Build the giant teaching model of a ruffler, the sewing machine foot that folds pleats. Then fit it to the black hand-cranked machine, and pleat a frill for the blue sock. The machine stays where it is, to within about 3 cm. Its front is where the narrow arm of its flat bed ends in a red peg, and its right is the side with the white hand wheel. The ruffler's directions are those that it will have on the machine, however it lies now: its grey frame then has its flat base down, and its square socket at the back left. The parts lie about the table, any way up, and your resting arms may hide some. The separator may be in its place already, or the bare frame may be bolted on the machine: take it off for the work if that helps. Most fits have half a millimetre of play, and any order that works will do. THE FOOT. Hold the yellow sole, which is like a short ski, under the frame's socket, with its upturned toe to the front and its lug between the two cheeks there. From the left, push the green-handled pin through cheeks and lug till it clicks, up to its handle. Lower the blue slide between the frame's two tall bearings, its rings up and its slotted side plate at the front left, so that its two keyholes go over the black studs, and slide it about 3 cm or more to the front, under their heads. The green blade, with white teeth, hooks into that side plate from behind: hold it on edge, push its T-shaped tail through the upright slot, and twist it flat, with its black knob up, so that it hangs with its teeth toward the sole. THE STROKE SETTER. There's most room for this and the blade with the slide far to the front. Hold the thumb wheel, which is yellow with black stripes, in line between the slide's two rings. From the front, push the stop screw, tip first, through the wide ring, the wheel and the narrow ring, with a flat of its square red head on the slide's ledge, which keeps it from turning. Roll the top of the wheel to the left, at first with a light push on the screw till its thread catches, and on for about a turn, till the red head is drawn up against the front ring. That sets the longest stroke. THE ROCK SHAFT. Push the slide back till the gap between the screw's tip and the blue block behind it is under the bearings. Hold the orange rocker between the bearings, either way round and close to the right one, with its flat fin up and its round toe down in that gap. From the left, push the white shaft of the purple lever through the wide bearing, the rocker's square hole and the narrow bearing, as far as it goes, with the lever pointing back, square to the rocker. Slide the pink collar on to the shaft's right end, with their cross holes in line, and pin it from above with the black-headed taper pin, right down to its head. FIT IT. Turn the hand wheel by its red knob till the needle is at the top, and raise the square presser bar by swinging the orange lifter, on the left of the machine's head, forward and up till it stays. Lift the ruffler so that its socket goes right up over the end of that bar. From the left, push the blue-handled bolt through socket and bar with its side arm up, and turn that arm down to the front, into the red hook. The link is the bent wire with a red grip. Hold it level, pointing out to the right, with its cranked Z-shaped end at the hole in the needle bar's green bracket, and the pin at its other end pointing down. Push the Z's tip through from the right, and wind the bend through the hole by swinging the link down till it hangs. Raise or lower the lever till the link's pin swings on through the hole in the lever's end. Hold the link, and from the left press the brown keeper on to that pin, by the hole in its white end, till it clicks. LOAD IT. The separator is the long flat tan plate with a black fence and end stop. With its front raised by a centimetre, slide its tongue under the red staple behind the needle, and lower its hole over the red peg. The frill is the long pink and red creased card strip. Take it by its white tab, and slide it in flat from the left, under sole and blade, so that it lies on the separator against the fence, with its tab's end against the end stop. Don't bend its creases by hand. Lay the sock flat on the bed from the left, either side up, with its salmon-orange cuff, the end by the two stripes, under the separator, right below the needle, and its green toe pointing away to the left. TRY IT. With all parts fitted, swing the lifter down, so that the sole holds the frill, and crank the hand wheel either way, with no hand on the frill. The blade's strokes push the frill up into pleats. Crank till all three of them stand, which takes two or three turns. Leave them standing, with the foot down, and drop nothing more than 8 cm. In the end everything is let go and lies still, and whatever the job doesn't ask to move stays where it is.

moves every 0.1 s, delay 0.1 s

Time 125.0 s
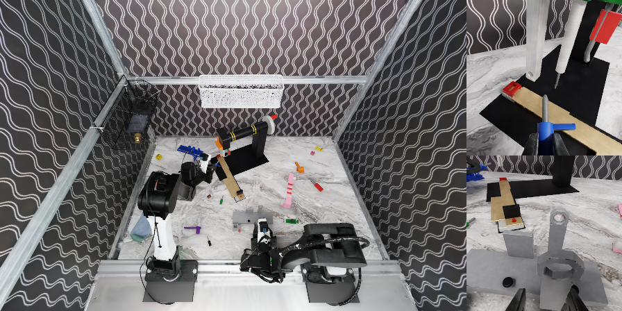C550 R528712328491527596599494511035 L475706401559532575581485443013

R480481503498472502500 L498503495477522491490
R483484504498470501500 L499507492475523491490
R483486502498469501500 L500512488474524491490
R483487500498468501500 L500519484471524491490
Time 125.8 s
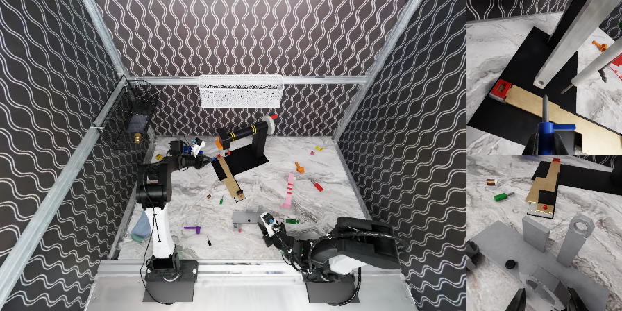C550 R531713331451541577581489557035 L470703408582543537555455430013

R487488495497465502500 L499503469466520487490
R488489493497466501500 L498503481474516488490
R488490491498467501500 L496502495482513489490
R488490491498470501500 L495501505489509490490
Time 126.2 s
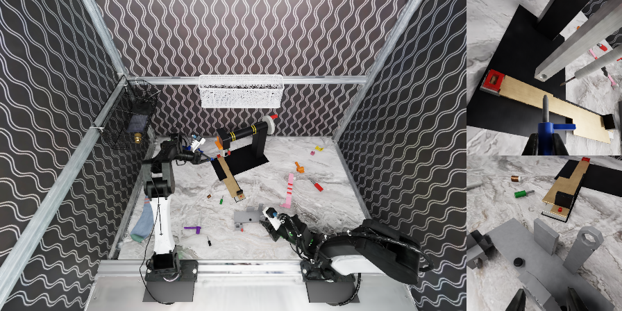C550 R532711333435546560565493576035 L468704411588545516542442430013

R490487494498468501500 L498501495490506491490
R491483498499466502500 L501499484488503491490
R493480499499464503495 L503497480488502491490
R494481497498463503495 L503496484490501491490
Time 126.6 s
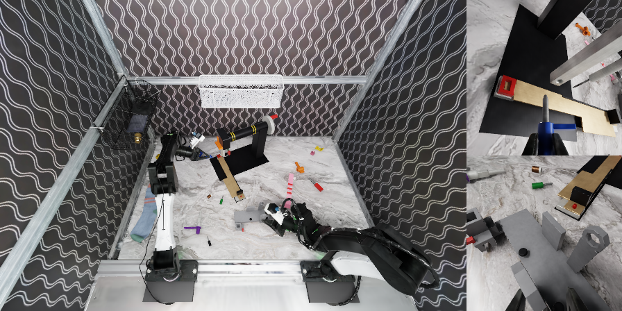C550 R534711335425551542547497588034 L466705415589544510537442428013

R495483495497462502500 L503496487492501492490
R497485493496462502500 L503496490492500492490
R497485496498469503500 L502497491493500493490
R496486497499477504500 L501500493494499494490
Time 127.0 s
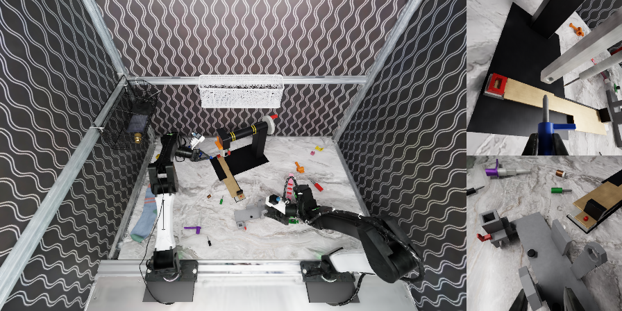C550 R535707339418554518521499598031 L467704413591541508534438429013

R496488497500484505500 L500500495495500496490
R496489499500489505500 L501501497497500498490
R496489502500492505500 L501501498
R496488505500494505500 L501501498
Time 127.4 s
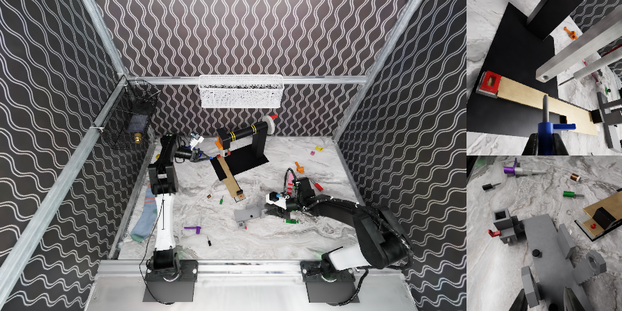C550 R535706340416554507508500600031 L467704412592538506532434432013

R496488506500494505500
R496487508501495505500
R496487509501495506500
R495488507501496506500 L500497501
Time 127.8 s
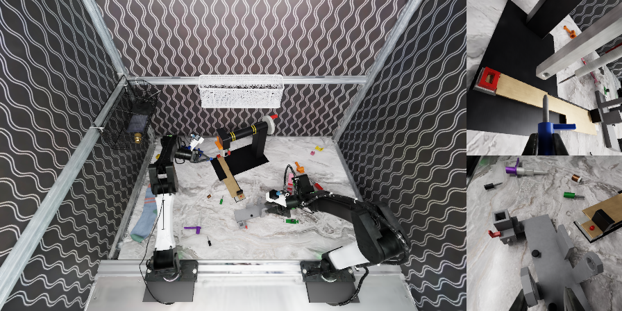C550 R535705342416555504505500600031 L467705411593537506531432433013

R495489504501497506500 L500497501
R495490502501497505500 L500497501
R495490502501497505500 L500497501
R495490502501497505500 L500497501
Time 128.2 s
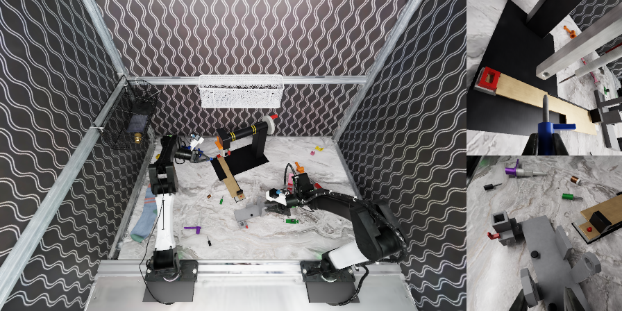C550 R535705343416554503504500600031 L467705411593537506531432433013

R495490502500497505500 L500497501
R496492501500498505500 L500497501
R497494501500498504500 L500497501
R498496500500499503500 L500498501
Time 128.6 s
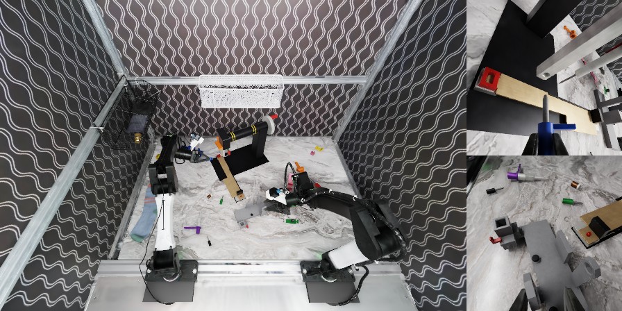C550 R534703343415552502502499600031 L467705411593537506531433433013

R499497501 L500498501
L500498501
L500498500
L499498500
